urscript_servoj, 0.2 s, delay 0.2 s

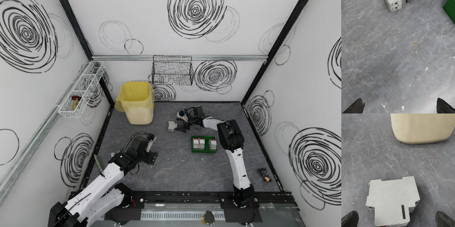R joints 19 139 96 -4 -53 -38, 481 11 45, 12 89 -44, 99 -15 -3, 86. L joints -30 50 36 -37 -1 -2, 221 176 135, 55 -32 -77, -49 -87 1, 81. Camera -130 64 888, 65 0 -76, 0 -100 0
servoj([0.3402, 2.4173, 1.6782, -0.0687, -0.9290, -0.6599]) # right
rq_move(20) # right
servoj([-0.5252, 0.8755, 0.6326, -0.6432, -0.0125, -0.0267]) # left
rq_move(34) # left

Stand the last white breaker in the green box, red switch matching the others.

servoj([0.3448, 2.5207, 1.7439, 0.0084, -1.0553, -0.6965]) # right
rq_move(35) # left
